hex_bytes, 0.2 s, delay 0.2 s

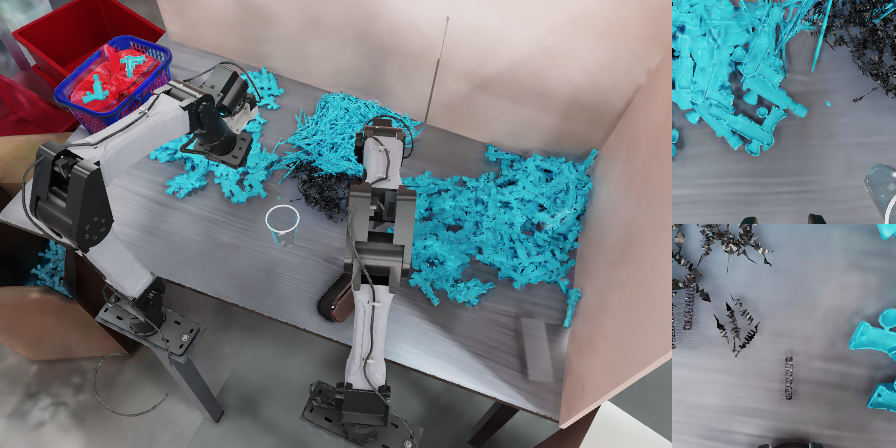R 72 929 635, -4 100 0, 97 4 -24, 19. L -203 831 725, 15 93 33, 91 0 -41, 25. Camera 1001, 0 83 56, 100 0 0

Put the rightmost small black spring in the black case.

7FB7FC7FF800800800CBB800800800800800800BC8
